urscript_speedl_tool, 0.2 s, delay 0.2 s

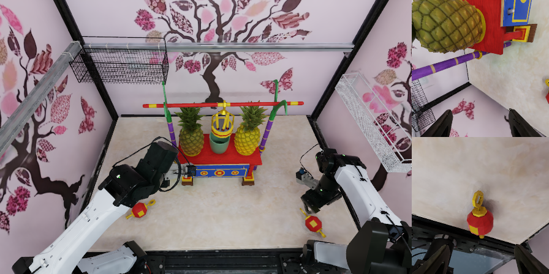R 410 758 294, 7 99 -12, 89 0 46, 77. L -142 588 371, -3 67 74, -5 74 -67, 67. Camera 880, 0 77 63, 100 0 0

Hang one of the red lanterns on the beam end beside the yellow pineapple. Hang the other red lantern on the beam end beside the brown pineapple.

speedl(in_tool([-0.003, -0.007, 0.062, 0.02, -0.01, -0.02]), a=5) # right
rq_move(41) # right
speedl(in_tool([-0.064, 0.063, 0.053, -0.44, -0.20, -0.11]), a=5) # left
rq_move(48) # left
